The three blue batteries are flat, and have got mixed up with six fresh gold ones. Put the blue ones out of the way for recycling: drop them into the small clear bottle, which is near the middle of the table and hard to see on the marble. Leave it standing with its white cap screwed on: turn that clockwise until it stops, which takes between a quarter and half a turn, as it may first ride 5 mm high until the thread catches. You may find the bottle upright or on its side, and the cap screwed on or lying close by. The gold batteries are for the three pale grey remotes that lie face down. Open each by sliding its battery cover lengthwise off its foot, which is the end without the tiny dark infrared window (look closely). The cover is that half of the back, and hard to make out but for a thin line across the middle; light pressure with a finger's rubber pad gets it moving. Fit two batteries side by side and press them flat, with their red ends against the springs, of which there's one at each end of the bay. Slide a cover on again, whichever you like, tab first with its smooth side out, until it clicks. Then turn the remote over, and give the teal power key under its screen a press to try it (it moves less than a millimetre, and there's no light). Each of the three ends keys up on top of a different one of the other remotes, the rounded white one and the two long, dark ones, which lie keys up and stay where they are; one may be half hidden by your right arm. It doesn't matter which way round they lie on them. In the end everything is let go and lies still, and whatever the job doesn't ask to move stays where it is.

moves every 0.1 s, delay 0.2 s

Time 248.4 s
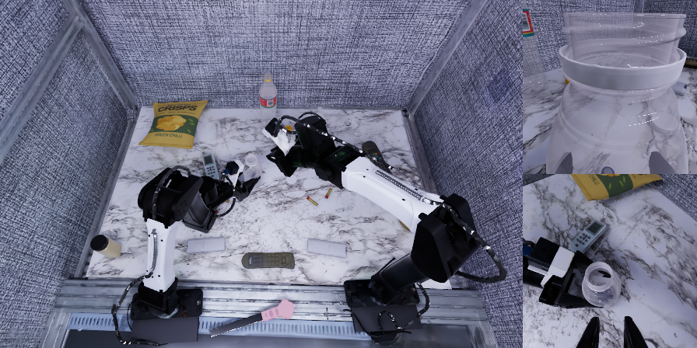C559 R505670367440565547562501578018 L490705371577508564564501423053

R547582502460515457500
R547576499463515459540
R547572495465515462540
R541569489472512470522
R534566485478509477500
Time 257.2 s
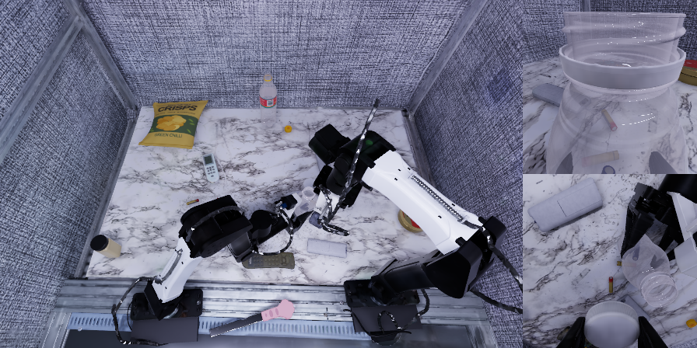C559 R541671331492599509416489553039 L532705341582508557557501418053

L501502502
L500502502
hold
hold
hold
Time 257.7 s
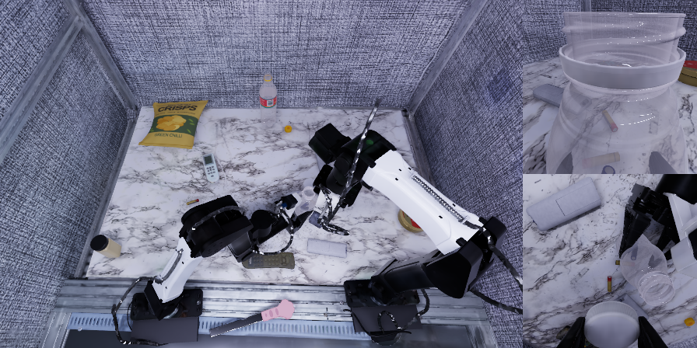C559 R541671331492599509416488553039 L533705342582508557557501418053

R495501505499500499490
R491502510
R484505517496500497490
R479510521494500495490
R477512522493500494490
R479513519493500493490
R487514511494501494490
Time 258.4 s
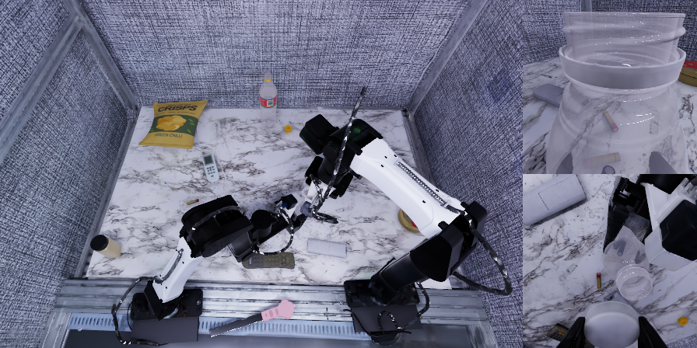C559 R534671339493600507415491553039 L533705342582508557557501418053

R494516504495501495490
R501517498496501496490
R502517497497501497490
R502516498498501497490
R501513498498501497490
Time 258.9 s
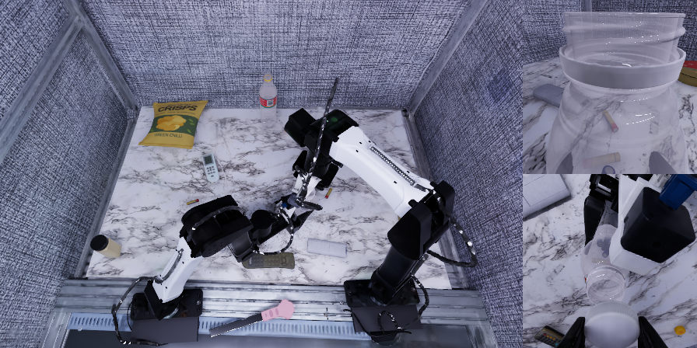C559 R530674343496600504415495552039 L533705342582508557557501418053

R500509499
R501509499
R501509499
R501509499
R501508499
R501507499
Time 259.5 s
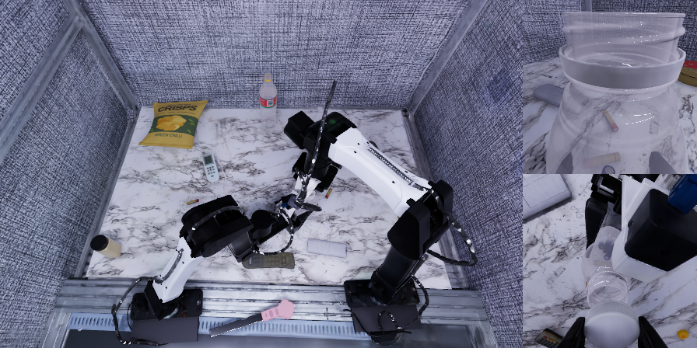C559 R531676343497600503415496552039 L533705342582508557557501418053

R501504500
R501502500
hold
hold
R500501500
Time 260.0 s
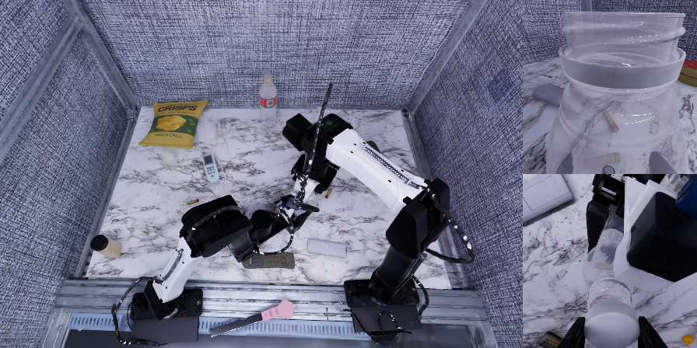C559 R531678342498600501415498553039 L533705342582508557557501418053

R500503500
R500503500
hold
R500502501
R500505501
R500507500
R500508501
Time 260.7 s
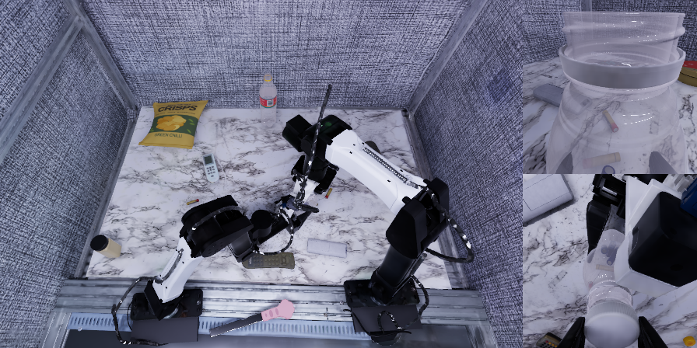C559 R531679342499600501415498553039 L533705342582508557557501418053

R499507502
R499506502
R499503502
R500501502
R500501502
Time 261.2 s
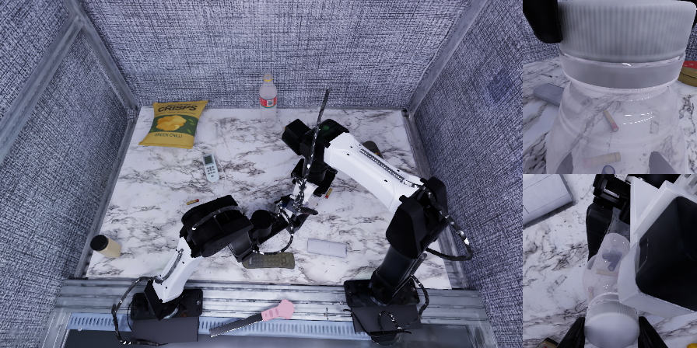C559 R531683342499600500415499553039 L533705342582508557558501418053

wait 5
R500501501501511501490
R500501501501522501490
R500501501501531502490
R500501501501536501490
R500501501501538501490
R500501501500539501490
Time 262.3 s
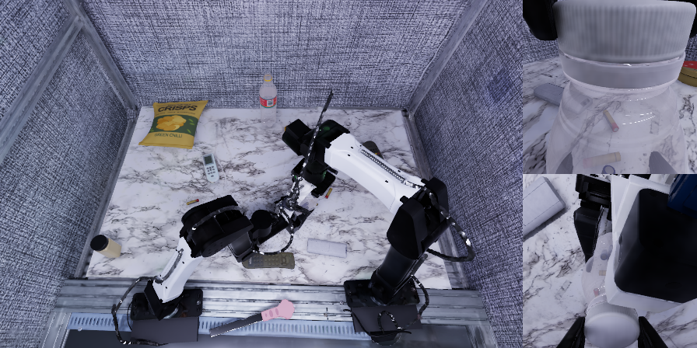C559 R531683342498600501427498568039 L533705342581508557558501418053

R500501501500540501490
R500501501500540501490
R500501501500540501490
R500501502500540501490
R501501502500541501490
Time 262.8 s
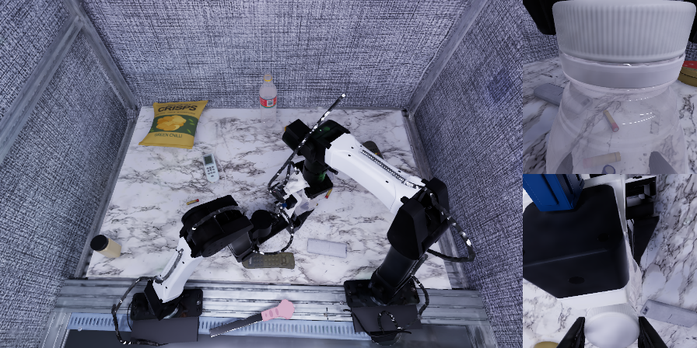C559 R531683342499600502464497593039 L533705342581508557558501418053

R501501502500541501490
R501501502500541501490
R500501501500541501490
R500501501500541501490
R501501502500542501490
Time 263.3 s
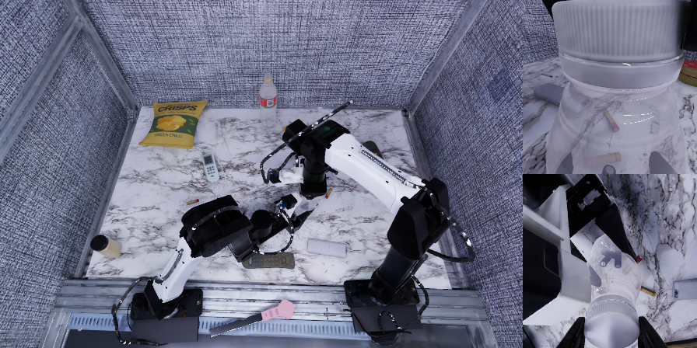C559 R531683342499600503510497599039 L533705342581508557558501418053

R501501501500542501490
R501501501500543501490
R501501501500543501490
R500500500500500500490
R500500500500500500490 L497500504499497500490
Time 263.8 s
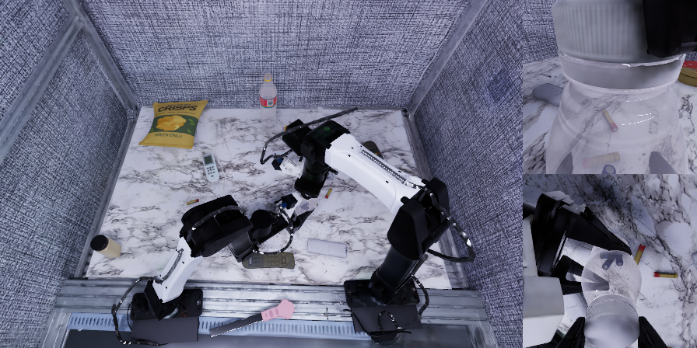C559 R531683341501600503551497586039 L533705341583508555555501417053

L497500505499496500490
L498500503
L498500502
L498500503
R500500501500506501490 L498500503
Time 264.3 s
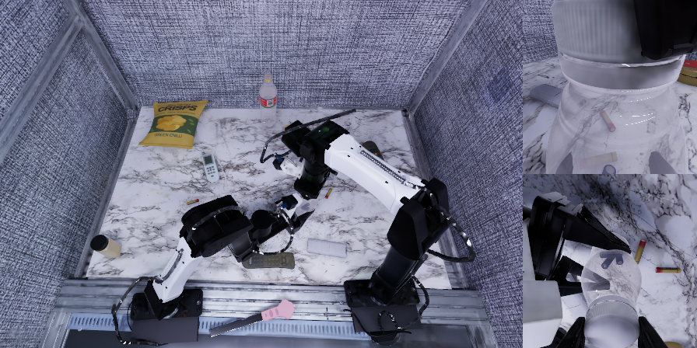C559 R531683341501600503551497586039 L533705341582508556556501417053

R500500501500511501490 L498500502
R499500501500517501490 L499500502
R499500500500522501490 L498500502
R500500500500500500490 L498500502
R500500500500500500490 L498500502
L498500502
hold
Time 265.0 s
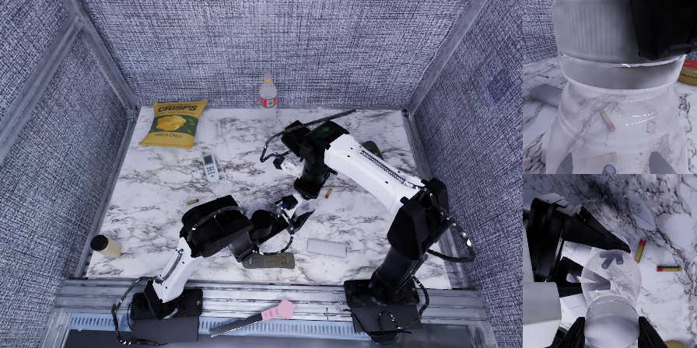C559 R531683341501600503553497585039 L533705341582508556556501417053

hold
R500500500500501500514
R500500500500501500509
R500500500500501500506
hold
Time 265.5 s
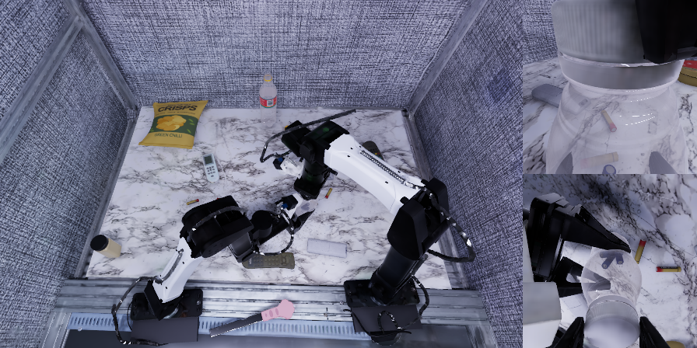C559 R531683341502600503553497585045 L533705342582508557558501418053

L502499498
L502499497
L502499497500503499490
L502499497500503499490
L503499497500503499490
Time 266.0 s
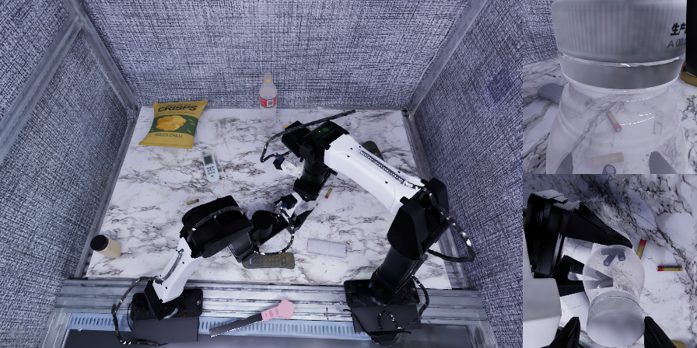C559 R532683341502600503554497584048 L532705342580508559559501419053

L502500497
L502500497
L502500497
L502500498
L502500498
L502501498
L502500498
L501500498
hold
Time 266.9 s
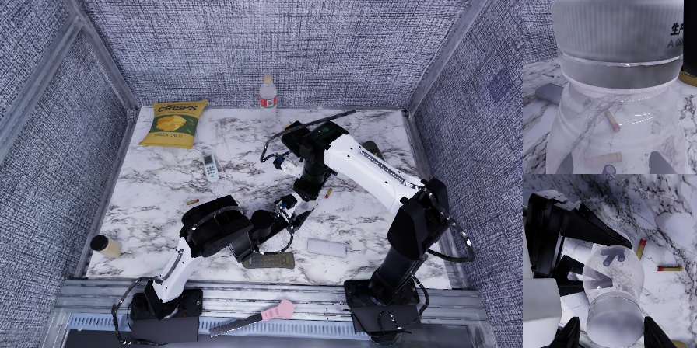C559 R532683341502600503554497584048 L532705342581508558558501419053

hold
R500492500
R500484500
R506478493
R514477485
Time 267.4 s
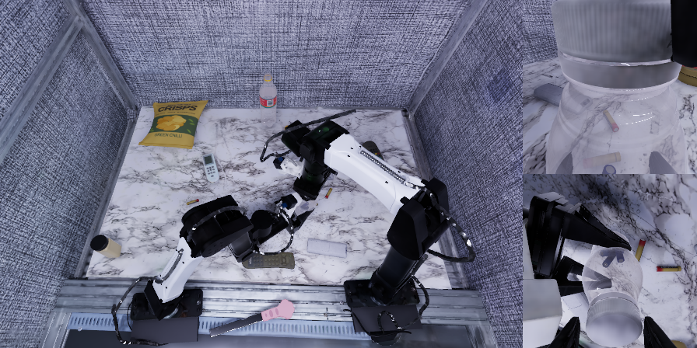C559 R531682342501600503554497584048 L533705342581508558558501418053

R528484469498500498500
R538484459
R538488460
R531491468
R518498483
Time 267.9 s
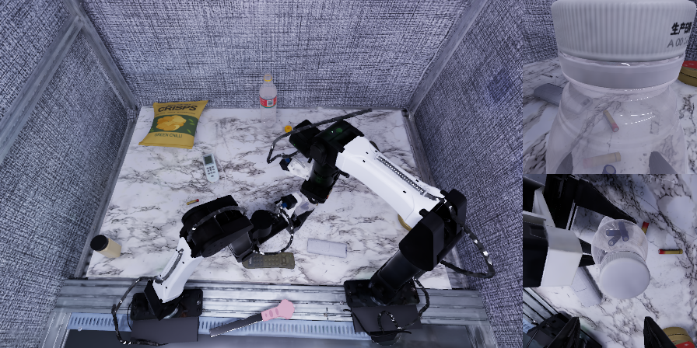C559 R538674333500600504554496584048 L533705342581508557558501418053

R511503490
R507503494 L500491501
R506502495 L500481501
R506501495 L490473517500496500490
R506501495 L480466534500492499490
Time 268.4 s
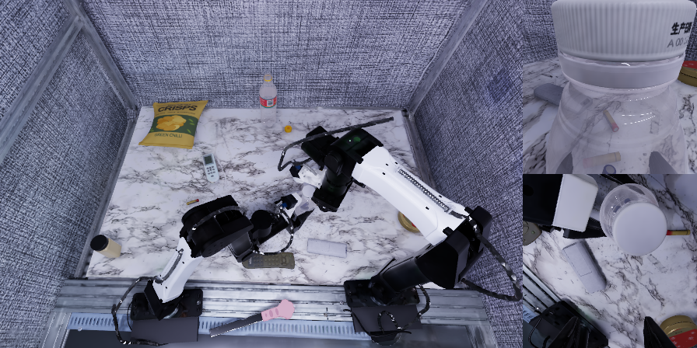C559 R541674329500600504554497584048 L532705342581508557558501418053

R505500496 L470467554502487497490
R504499497 L463467566505484495490
R502499498 L465467569507484494490
L466467568508485494490
L468467568509485494490
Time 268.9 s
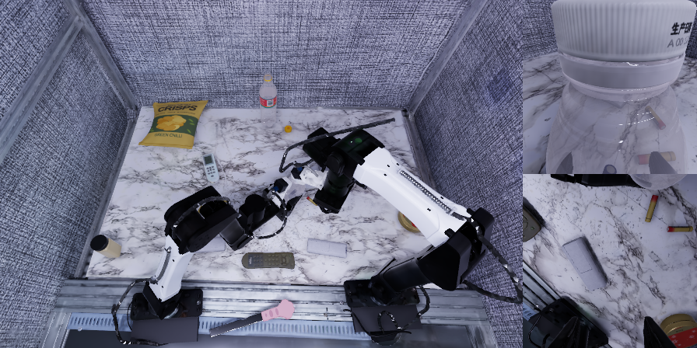C559 R543674328501600503554497584048 L522705357573517567567500426053

L468467569510486494490
L467467569510485494490
L466466569510485495490
L470468560510487495490
L475470552510488495490
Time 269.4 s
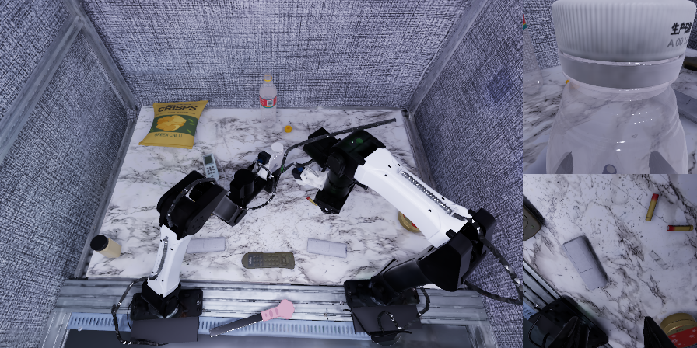C559 R543674328501600503554497584048 L507705385556517581582500443053

L484476535510492496490
L492481523510494496490
L496487514510496496490
L496492511509496496490
L496497510507497497490
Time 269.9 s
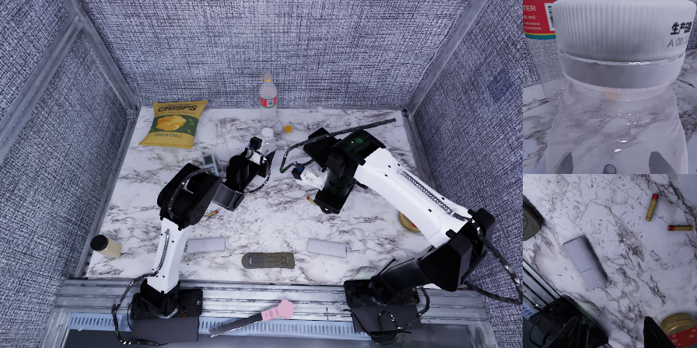C559 R543674328501600503554497584048 L502705396551515585586500449053

L495501509505497498490
L495501508504497499490
L494501507503496499490
L494500506502496500490
L494500506501497500490
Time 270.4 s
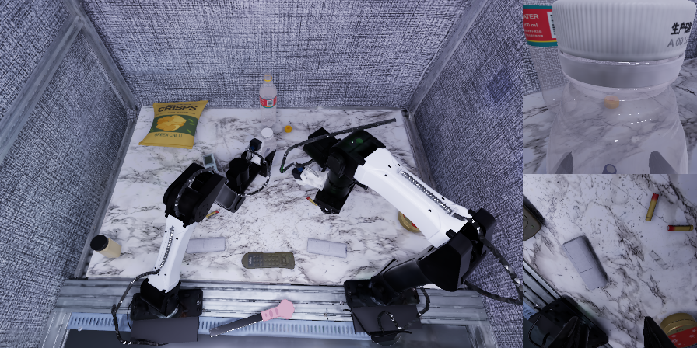C559 R543674328501600503554497584048 L502705398551508586586500449053

L494501506501497500490
L494500506501497500490
L494500506501497500490
L495501505500497501490
L496501503
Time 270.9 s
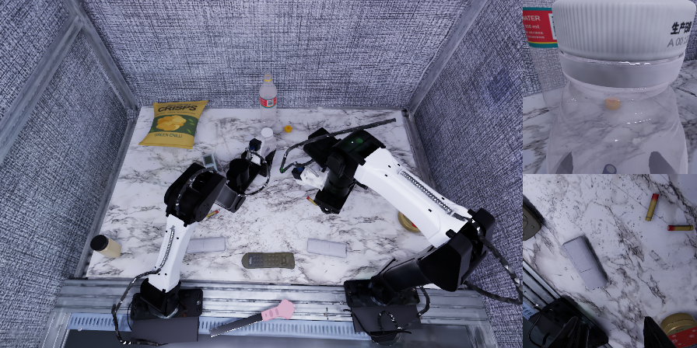C559 R543674328501600503554497584048 L502705398551507586586500449053

L497501502
L498501501
hold
hold
hold
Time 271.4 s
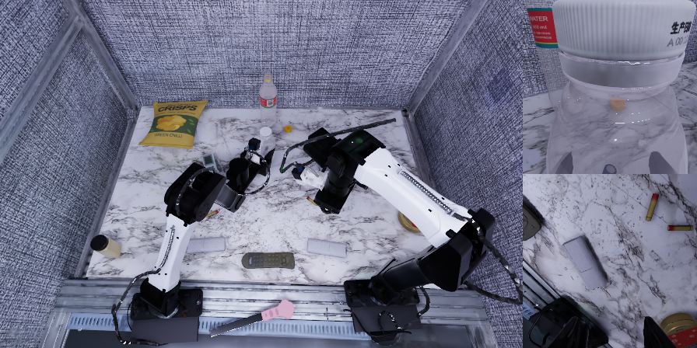C559 R543674328501600503554497584048 L501705399548507587587500451053

hold
L500501500500500500514
L500500500500500500505
hold
L502486500504501498495
L503483500505501498500
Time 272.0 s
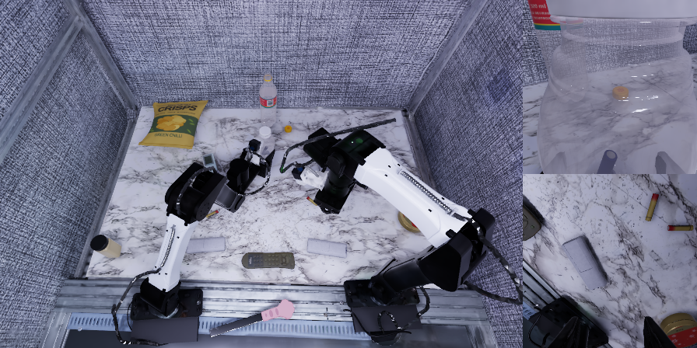C559 R543674328501600503554497584048 L500710399547512587588501452061

L503484500505501498500
L503484500505501498500
L503484500505501498500
L503484500505501498500
L503485500505501498532
L502485500504501497532
L502486501504501497517
L502488500503500498500
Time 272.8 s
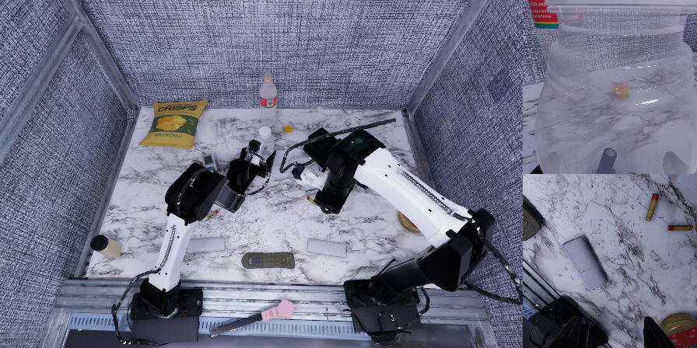C559 R543674328501600503554497584048 L500709399547511587588501452090

L502490501
L502492500
L501493501
L501494501
L500497501
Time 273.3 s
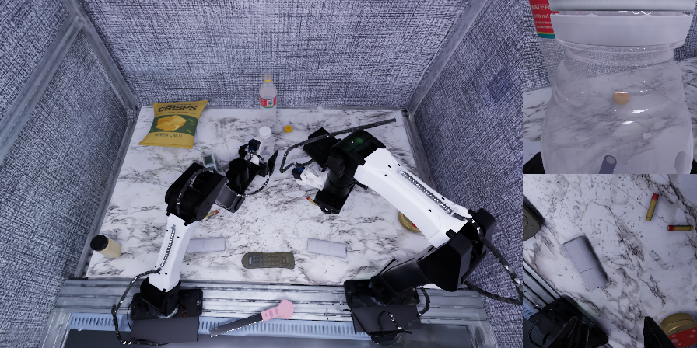C559 R543674328501600503554497584048 L500707399547509588588501452090

hold
hold
hold
L497499493498500501500
L493498486496500501500
L486494471492500503500
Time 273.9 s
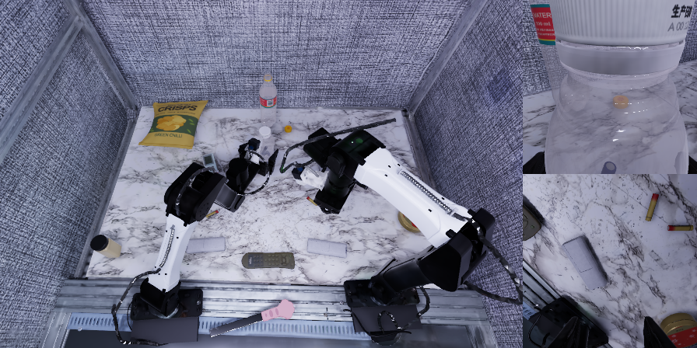C559 R543674328501600503554497584048 L500706399548508588588501452090

L481492461489500505500
L476495452487505508500
L474499450487509510500
R499503505500506500486 L471509446487516512500
R497507510500512500486 L468516442487521515500
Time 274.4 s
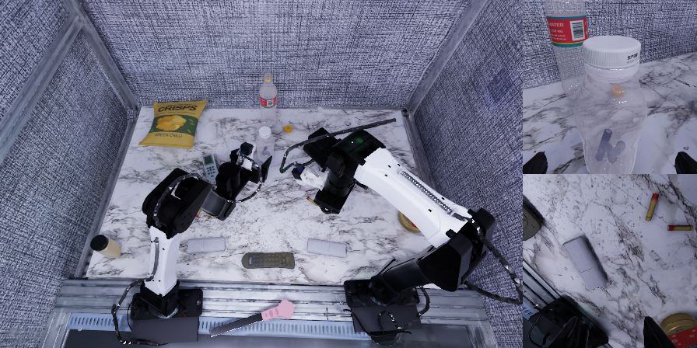C559 R543674328501600503554497584048 L492698384549517585587501450090

R494514520500525501493 L469519438486526516500
R491519529500537501500 L473517434487529516500
R489522536501545502500 L476516431486532516474
R487522539503549502500 L478520426485533516474
R485519541505552503500 L477524422483534516486
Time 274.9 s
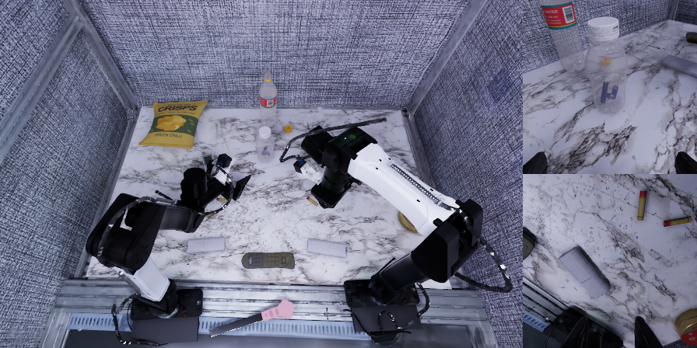C559 R542679333504600500571497570034 L476695366561531573575509434084

R483517542506553504500 L477528417481534515500
R484517543505554504500 L476529413479534514500
R484518543505554503500 L477523412478534513500
R484518543505554503500 L478515412480535511500
R484519542505554503500 L477509409480535510500
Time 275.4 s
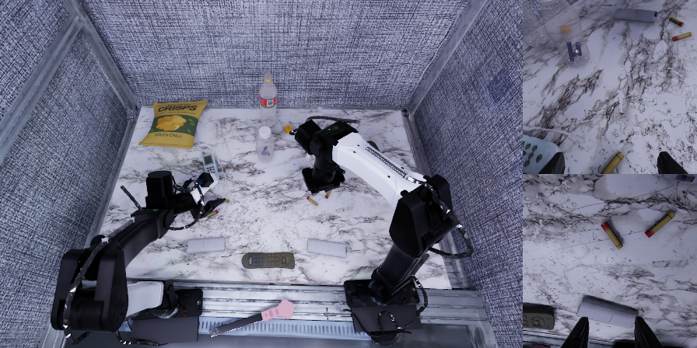C559 R539690347505600499599496510034 L459696343570554547546516413065

R485518541504553503500 L478509408481534508500
R486518541504553503500 L481509408481533506500
R488514535504545503500 L490521424482527502500
R491511528503537503500 L499530442485521499500
R494504518503524502500 L505531460488515497500
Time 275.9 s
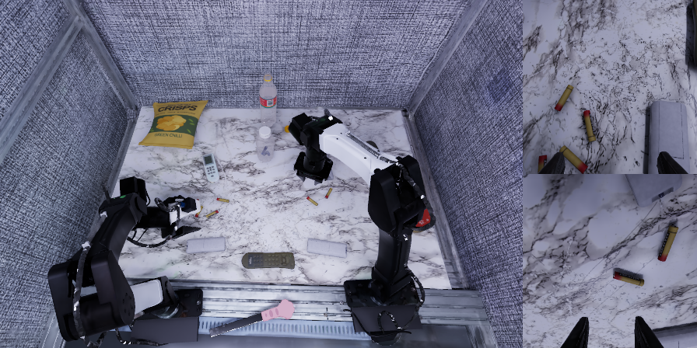C559 R535699361503600499587496451034 L445699321568571519515512402065

R495500512503515502500 L507530471490509496500
R497499508502508501500 L506518481492505496500
R497498507502505501500 L505509487493502496500
R497499507502503501500 L505503488493501496500
R498499507502502501500 L506502487492501495500
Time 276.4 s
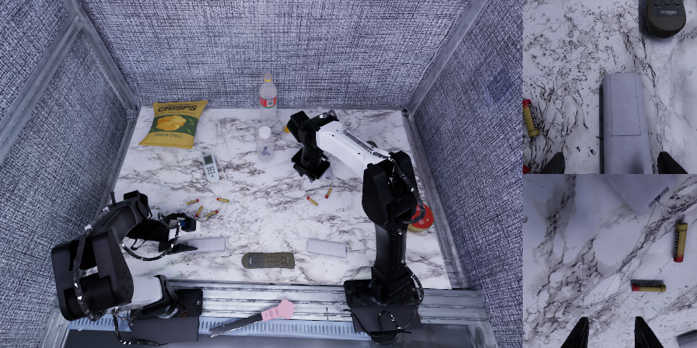C559 R534700363502600499576498435034 L444709315569572507503507400065

R498499506 L507501485491501495500
R499500504 L507501485491501495500
R500501502 L507500485491500495500
L506499487493500495500
L505498490494500496500
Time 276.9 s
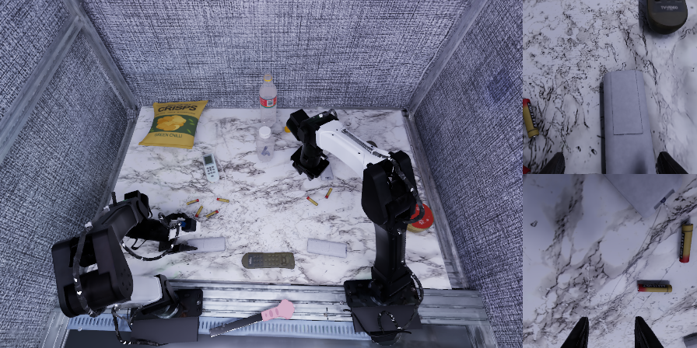C559 R533700365501600501575500434034 L444710314569572506502507400065

L503498494497500497500
L502498498
L502498500
L501498501
L501499502
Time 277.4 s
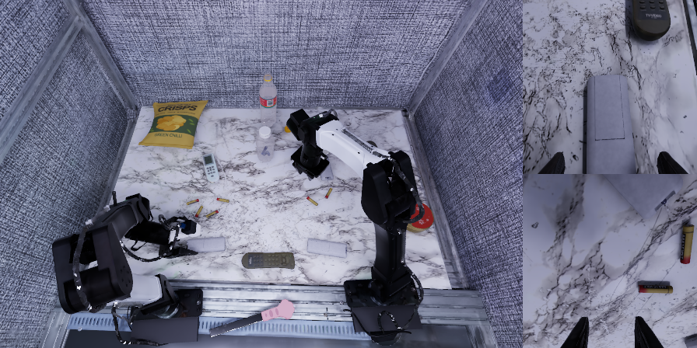C559 R533700365501600501575500433034 L445710311571571501502500400065

hold
hold
hold
hold
L498507501500499501500
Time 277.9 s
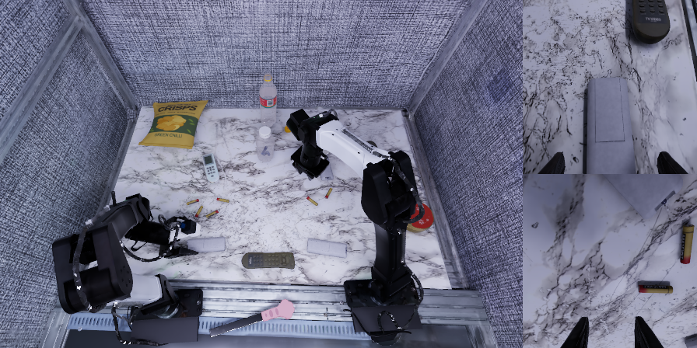C559 R533700365501600501575500433034 L446709311571570502502500400065

L496513500
L495520500
L494524502501498502500
L494523504503499503500
L494521506504500503500
L495514507504500503500
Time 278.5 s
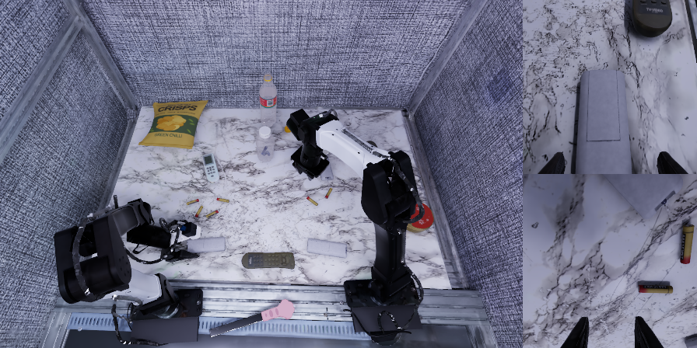C559 R533700365501600501575500433034 L445715309572569501504497400065

L495509506503501503500
L496505505503501503500
L496504504502501503500
L497504503502501503500
L497503502
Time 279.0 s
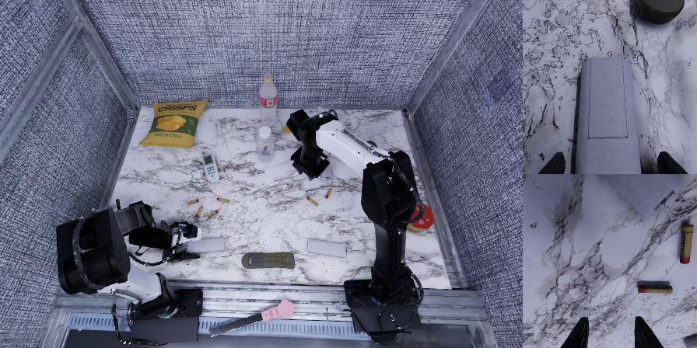C559 R533700365501600501575500433034 L445718311572569503504499400065

L497503501
L498502500
L498502499
L499502499
hold
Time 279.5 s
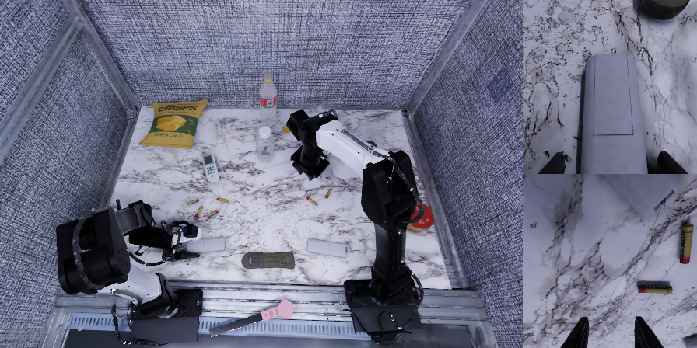C559 R533700365502600501575500433034 L444719311571570504504501400065

hold
hold
hold
L500500500499500499460
L500500500499500499460
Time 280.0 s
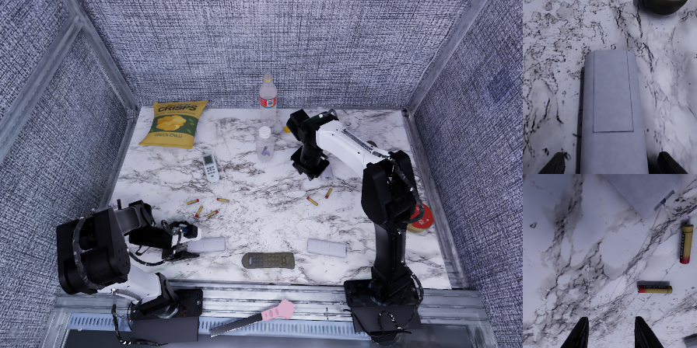C559 R533700365502600501575500433034 L444719311570571503504501400065

L501499500499500499475
L500499500500500500476
L500499500500499500476
L500499500499499500476
hold
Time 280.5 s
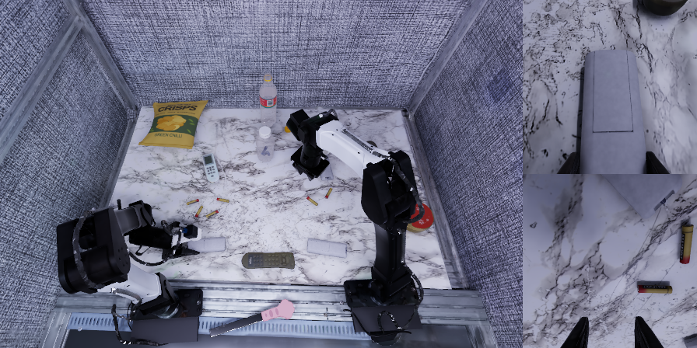C559 R533700365502600501575500433034 L444719311571571503504501400045

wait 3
L500491500
L500483499
L510469505500496500490
L521459510501493500490
L540468517500486498490
L554480524498479496490
L561492530497473494490
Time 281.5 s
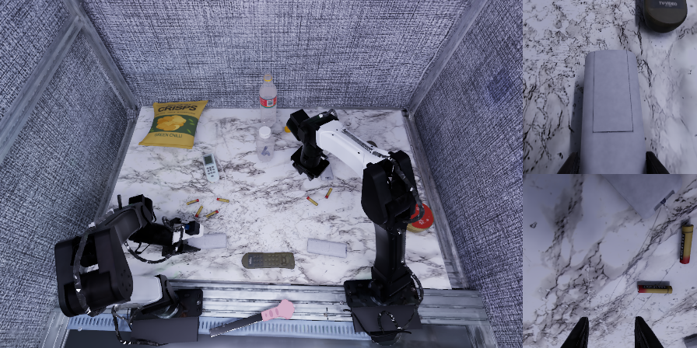C559 R533700365502600501575500433034 L447711312567574506505503400045

L561495539498468493490
L559493550502465494490
L558490558505463495490
L560487562508462494490
L560487562508462494490
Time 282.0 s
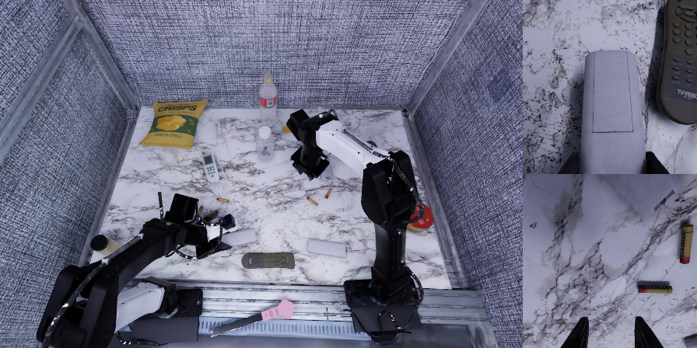C559 R533700365502600501575500433034 L474712315563576514527495404045

L563480565511462493490
L566473568514463491490
L556477560514468491490
L544484551513473491490
L528494539511480491490
